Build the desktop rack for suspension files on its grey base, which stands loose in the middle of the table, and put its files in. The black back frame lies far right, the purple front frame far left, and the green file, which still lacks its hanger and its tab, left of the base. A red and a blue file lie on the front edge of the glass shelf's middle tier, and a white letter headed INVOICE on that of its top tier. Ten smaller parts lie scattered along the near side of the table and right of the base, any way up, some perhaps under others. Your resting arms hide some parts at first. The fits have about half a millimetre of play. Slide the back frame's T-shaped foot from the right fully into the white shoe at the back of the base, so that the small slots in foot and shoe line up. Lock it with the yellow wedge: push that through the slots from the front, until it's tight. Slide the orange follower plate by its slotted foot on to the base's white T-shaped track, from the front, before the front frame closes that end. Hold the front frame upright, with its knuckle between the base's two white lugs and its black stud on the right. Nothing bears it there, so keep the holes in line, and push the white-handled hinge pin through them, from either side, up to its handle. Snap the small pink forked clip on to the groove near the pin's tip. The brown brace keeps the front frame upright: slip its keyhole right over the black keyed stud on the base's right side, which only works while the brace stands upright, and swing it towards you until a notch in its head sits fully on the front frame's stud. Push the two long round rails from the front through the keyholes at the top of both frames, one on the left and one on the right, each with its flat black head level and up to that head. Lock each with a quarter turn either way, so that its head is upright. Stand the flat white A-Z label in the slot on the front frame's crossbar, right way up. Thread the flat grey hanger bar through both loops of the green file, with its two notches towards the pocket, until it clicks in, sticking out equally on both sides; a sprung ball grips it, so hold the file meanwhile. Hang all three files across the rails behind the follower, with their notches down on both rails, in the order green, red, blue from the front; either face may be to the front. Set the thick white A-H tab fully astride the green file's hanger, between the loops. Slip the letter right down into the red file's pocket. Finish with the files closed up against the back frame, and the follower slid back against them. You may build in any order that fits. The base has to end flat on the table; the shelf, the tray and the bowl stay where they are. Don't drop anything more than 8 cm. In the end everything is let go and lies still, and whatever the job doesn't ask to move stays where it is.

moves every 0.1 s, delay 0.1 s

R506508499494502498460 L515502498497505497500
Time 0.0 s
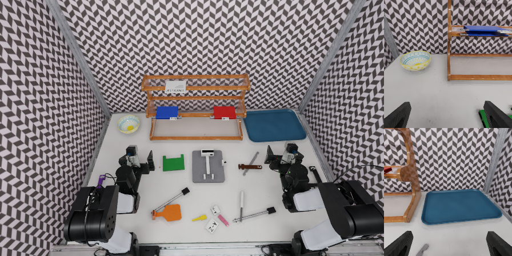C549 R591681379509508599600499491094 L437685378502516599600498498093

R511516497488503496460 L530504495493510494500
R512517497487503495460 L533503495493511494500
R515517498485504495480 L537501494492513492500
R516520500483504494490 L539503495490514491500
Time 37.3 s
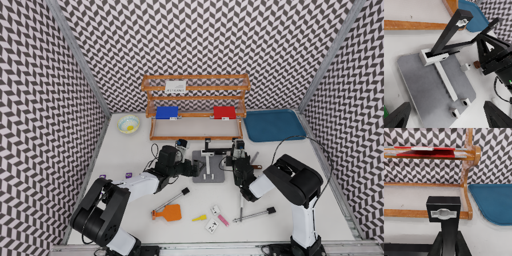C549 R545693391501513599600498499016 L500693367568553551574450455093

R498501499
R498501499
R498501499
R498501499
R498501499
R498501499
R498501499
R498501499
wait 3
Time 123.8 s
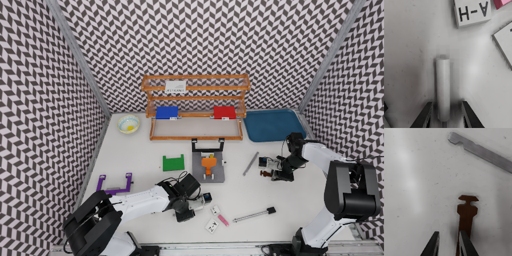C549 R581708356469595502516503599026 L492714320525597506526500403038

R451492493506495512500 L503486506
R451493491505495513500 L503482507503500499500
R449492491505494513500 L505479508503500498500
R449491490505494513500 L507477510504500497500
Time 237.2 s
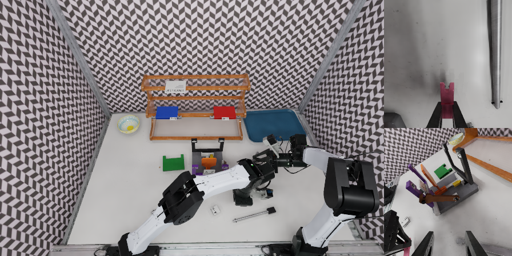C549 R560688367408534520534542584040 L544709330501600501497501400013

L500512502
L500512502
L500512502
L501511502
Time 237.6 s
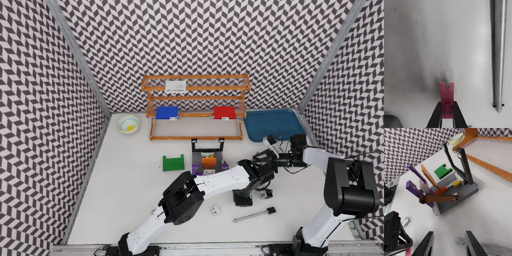C549 R560688367408534520534542584040 L544710330501600501498501400013

L501511502
L500510502
L500509502
L500507502
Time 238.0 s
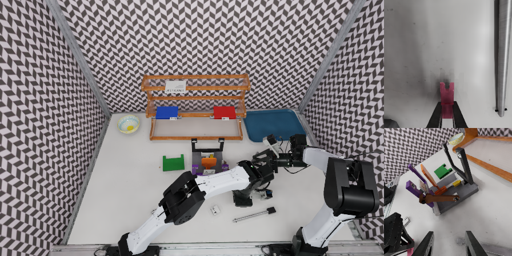C549 R560688367408534520534542584040 L544712331501600501498501400013

L500506502
L500507502
L500506502
L500505502
L500503501
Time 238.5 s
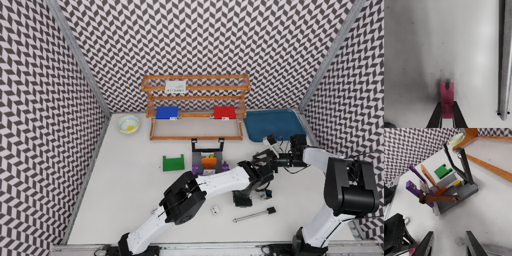C549 R560688367408534520534542584040 L544713331500600501499501400013

hold
L502498500
L501498499
hold
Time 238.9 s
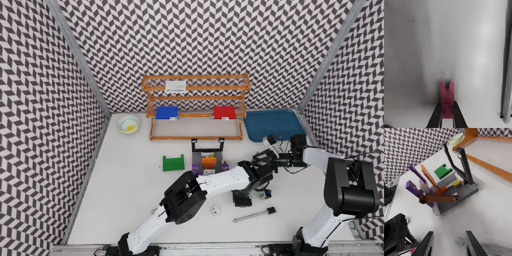C549 R560688367408534520534542584040 L544714331500600501500501400013

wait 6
L500499500500500500526
L500499500500500500526
L500496500500500500520
L500492500
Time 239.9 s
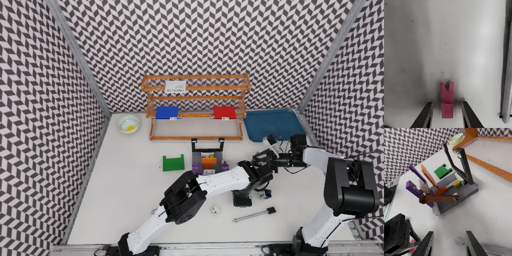C549 R560688367408534520534542584040 L544714331500600500500500400038

L500486500
L501481500
L500479500
L499478499
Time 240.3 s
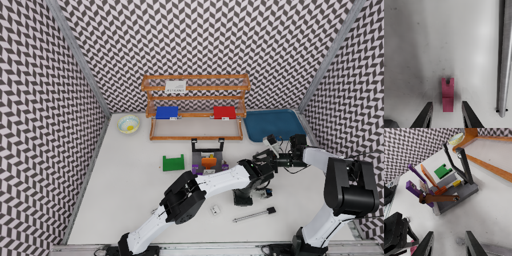C549 R560688367408534520534542584040 L544711331501600501500501400038

L500480500501500496494
L503480502501500492494
L508480504503500486500
L514477508504500481500
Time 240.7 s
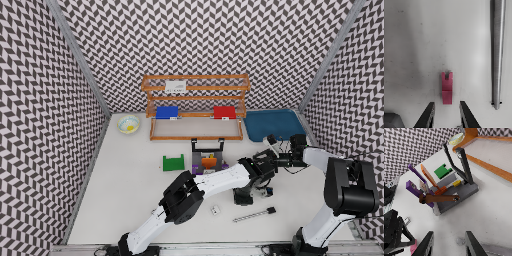C549 R560688367408534520534542584040 L544708331502600500500500400033

L521474512506501476500
L527474515507501472500
L529474515508502470500
L529472515508503468500
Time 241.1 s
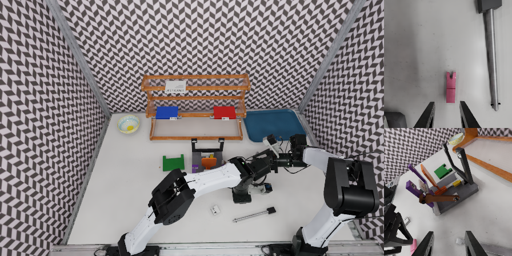C549 R560688367408534520534542584040 L546705332519598503502503400033

L525471513508504467500
L521470511507504467500
L518470509507504467500
L518470508507505467500
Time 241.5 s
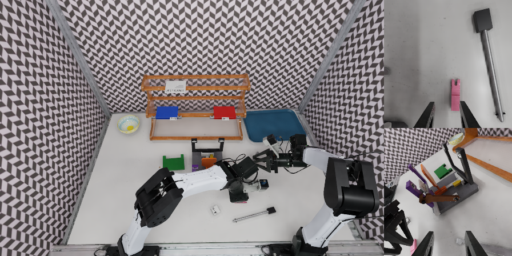C549 R560688367408534520534542584040 L547703334542591506503505400033

L517471506507505467500
L516470506507505467500
L515470505507505467500
L515468505507505467500
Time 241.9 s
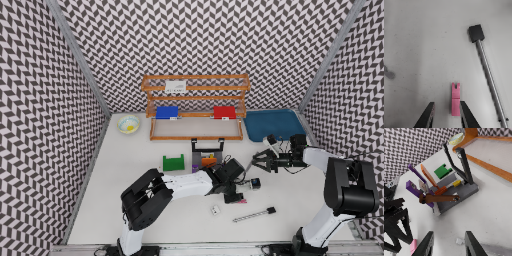C549 R560688367408534520534542584040 L547703334561579506502505400033

L514469504507504468500
L512470503506504470500
L509477500504503477500
L506481499502502484500
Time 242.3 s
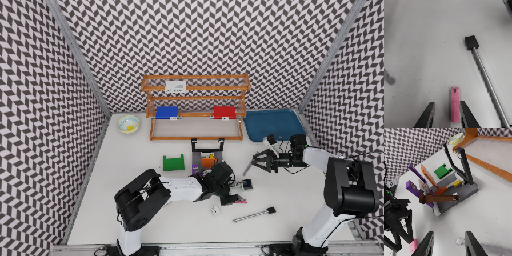C549 R560688367408534520534542584040 L546703333576564505502506400033

L504484498501502489500
L502489498500501492500
L500492498500501494500
L500494498500501495500
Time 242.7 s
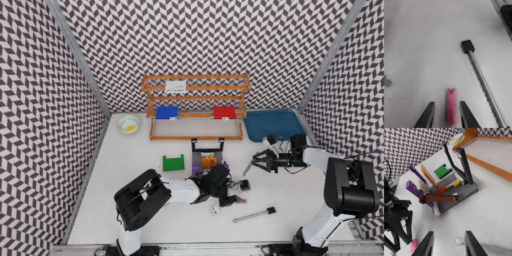C549 R560688367408534520534542584040 L546703332580560503501504400033

L500494498500501496500
L499496499500501496500
L498497499500501496500
L498498499500500497500
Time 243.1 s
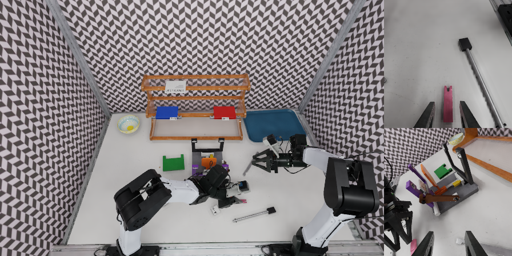C549 R560688367408534520534542584040 L545705331580560501500501400033

L500496500500500496500
L502494500501500496500
L503493501502501496500
L503493501502501496500
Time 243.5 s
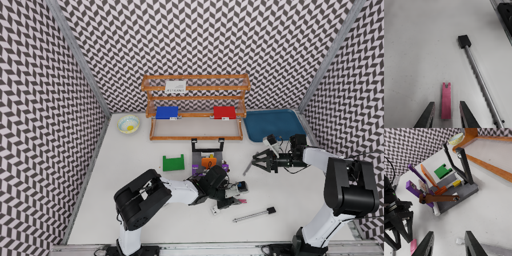C549 R560688367408534520534542584040 L544706331580560501501500400033

L503493501502501496500
L503493501502501496500
L502494501502501497500
L501495501
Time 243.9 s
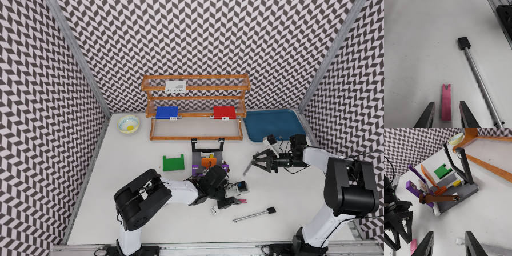C549 R560688367408534520534542584040 L545705331581559500500500400033

L501496501
L500497501
L500498501
hold
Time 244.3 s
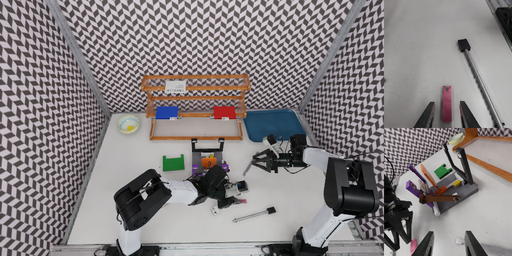C549 R560688367408534520534542584040 L545704331582557501500501400033

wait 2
L500505500
L500511500
L501515500
L501518501
L501519501
L500520500
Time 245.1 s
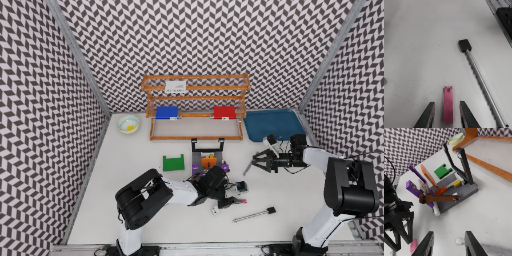C549 R560688367408534520534542584040 L545705331583556501500502400033

L499519499
L499518499
L499517499
L500516500
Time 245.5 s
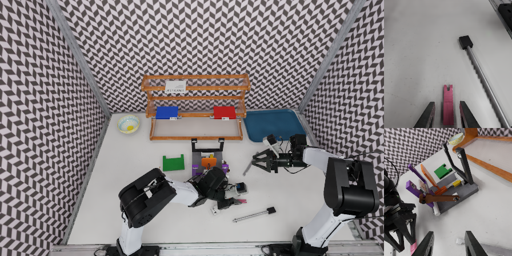C549 R560688367408534520534542584040 L545708331583556501500502400033

L499516499
L499516499
L498515499
L499514499
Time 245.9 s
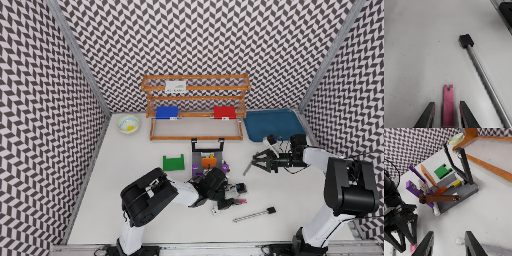C549 R560688367408534520534542584040 L546709331583556502500503400033

L498513499
L498513499
L498513498
L498512499
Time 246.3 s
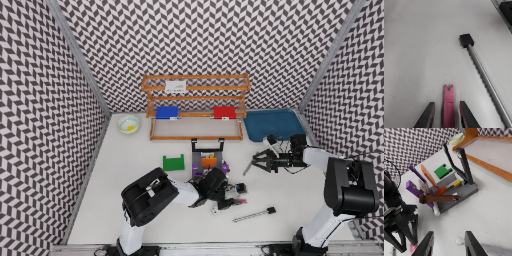C549 R560688367408534520534542584040 L545710331583556501500502400033

L499507499
L500502500
hold
hold
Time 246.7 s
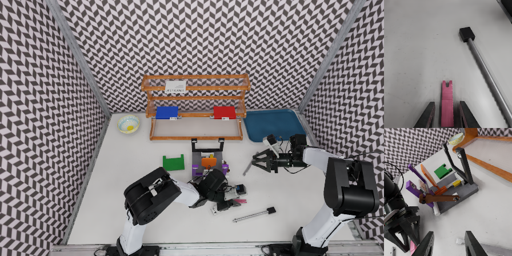C549 R560688367408534520534542584040 L545712331582557501500501400033

L500500500500501499468
L500499500500501499468
L500500500500501499487
L500500500500500500488
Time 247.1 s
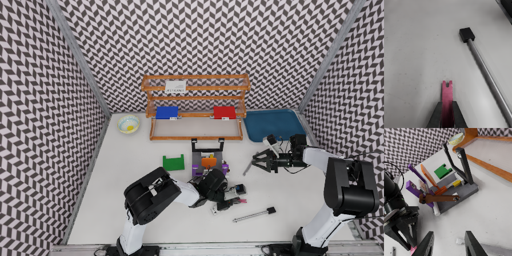C549 R560688367408534520534542584040 L545712331582557500500501400013

L501500499500500500488
L500496499
L500491499
L500481499
L500471499
L502464499496494495490
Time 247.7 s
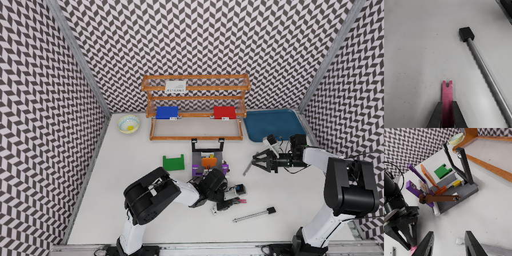C549 R560688367408534520534542584040 L544712331582558500499500400013

L506460500493490489490
L505463500489485486490
L503468501486483485490
L502469501484482485490
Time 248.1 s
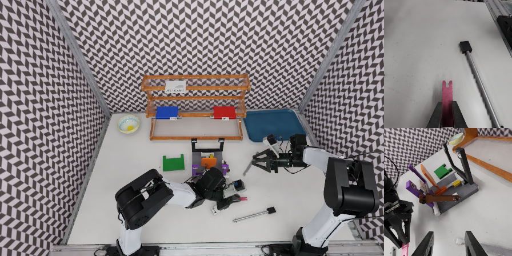C549 R560688367408534520534542584040 L544705330585552503507493401013

L502466503484481484490
L500467504483480484490
L498468504482479485490
L497471505481479485490
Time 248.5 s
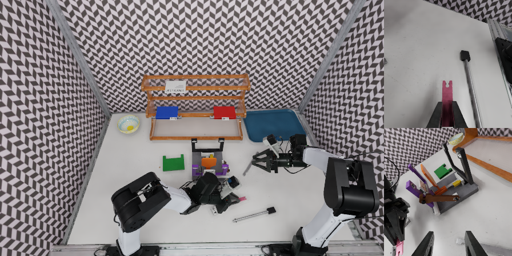C549 R560688367408534520534542584040 L542702329589545508522474406013

L496472506481479486490
L495474507481479486490
L494475507481479486490
L492476507481479486490
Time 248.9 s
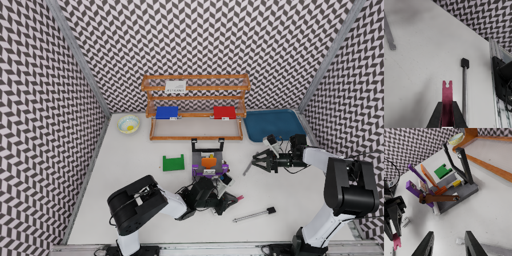C549 R560688367408534520534542584040 L539700329590540516535454419013

L491477507481479486490
R497495501504502497500 L491477508481478487490
R494490502509505495500 L491478508481478487490
R490483501513508492500 L489479509482478487490
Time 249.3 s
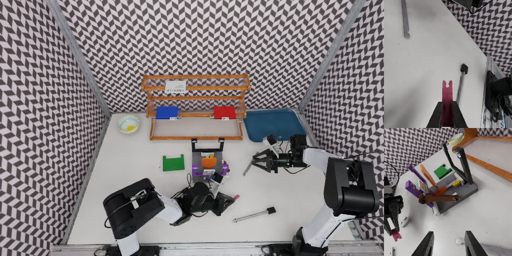C549 R560688366409535521535542584040 L536699328589537525544436437013

R486474503517510490500 L487482510481478487490
R481477496512513489500 L487482511482478488490
R478484489505516489500 L488481511483479487490
R483492490501515491500 L492481509488483489490
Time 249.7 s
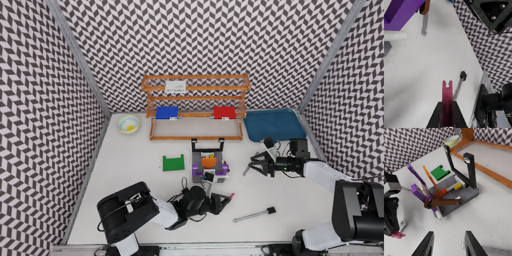C549 R555684361414540531544531584040 L532698329587536534549423459013

R484496491500516491500 L490483509487482489490
R484500489499518490500 L488484510486481488490
R479502484500518489500 L484484511484479487490
R480499485502519489500 L482485512483478487490
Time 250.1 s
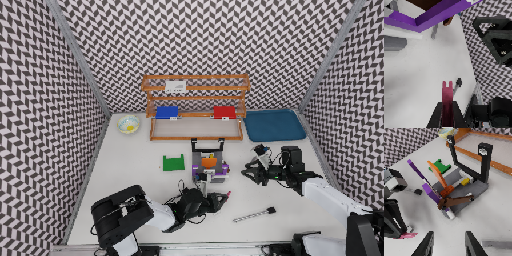C549 R546684352421549537554529579040 L529696330584535542547415478013

R485498492504520489500 L482485512482478487490
R488500495505521490500 L481487512481478488490
R489501496506521491500 L478491513481477489490
R490501495506520492500 L476495513480477490490
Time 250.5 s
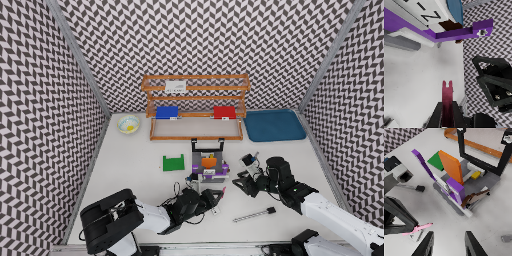C549 R537686343431558544564521574040 L524693333579534551539408501013

R490499496507520492500 L474499513480477490490
R490497497508520493500 L474500513480478490490
R490498495508521493500 L473501514480478490490
R490500494508521493500 L471502516480477490490
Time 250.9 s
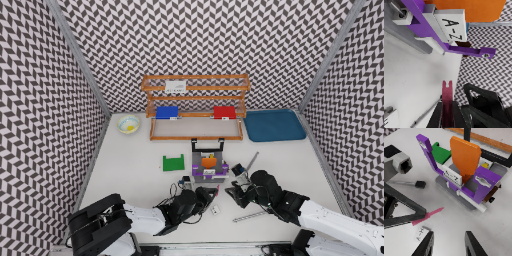C549 R531689336441563550572513568040 L518692335573537558527407524013

R489501492508522493500 L472500518481478489490
R487497492509523493500 L472500519482478489490
R485495491511524494500 L472508520483480491490
R486495492512524495500 L474514519485483493490
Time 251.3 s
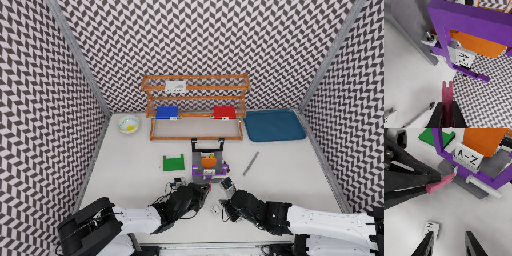C549 R525695327456569557579500561040 L511692340565541564512411544013

R492495494511523496500 L478516516487487496490
R497494497511521497500 L487514509491492498490
R499493499510519499500 L495510504494496499490
R500493498510515499500 L499506503497497499490
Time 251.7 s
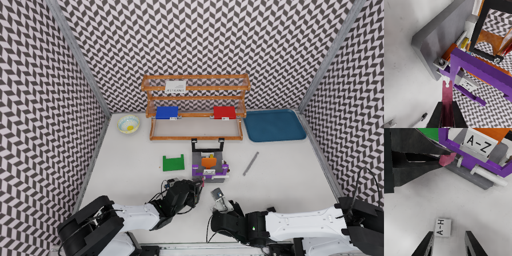C549 R520699321472570566587489549040 L505696345559545567502416555013

R501493499509513499500 L499503504499497499490
R500492499508511500500 L499499505500497498490
R498491500508509500500 L500496505501497498490
R498490501508507501500 L500495505501497498490
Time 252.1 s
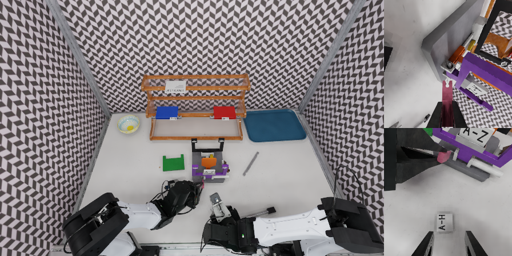C549 R520701318481569570590484540040 L505699345558548566503418557013

R499489503508505501500 L500498506501497498490
R499488505508504502500 L501499508501497498490
R498487506507503502500 L502500509501498498490
R496487506507502503500 L501497508501498498490
